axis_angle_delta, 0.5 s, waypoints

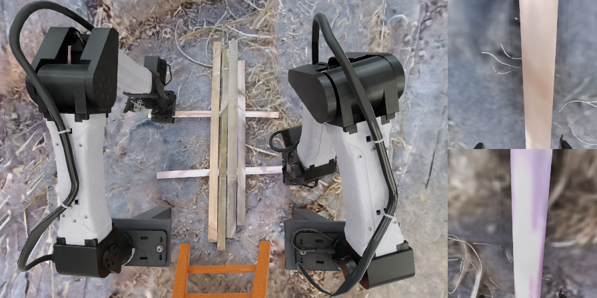R 166 -180 87, -1 -1 -100, -100 -3 1, 45. L 348 212 65, -5 0 -100, 100 -4 -5, 45. Camera 156 -14 865, 9 5 -99, 0 -100 -5

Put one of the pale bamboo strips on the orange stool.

right position: 0.2 0.3 -0.2; rotation: 0.87 -0.34 -0.35 0.5; gripper: 4.5
left position: 1.2 -0.1 -0.2; rotation: -0.21 -0.75 0.62 1.8; gripper: 4.5
